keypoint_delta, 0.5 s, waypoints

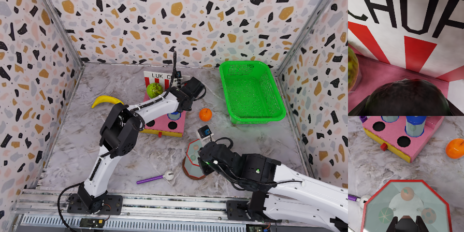R 114 664 262, -32 73 60, 88 -1 48, 20. L 26 744 572, -14 69 71, 98 1 19, 71. Camera 843, 2 85 53, 100 -2 0

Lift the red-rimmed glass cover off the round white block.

R506457498504496508492496500 L479461479498497501506499503
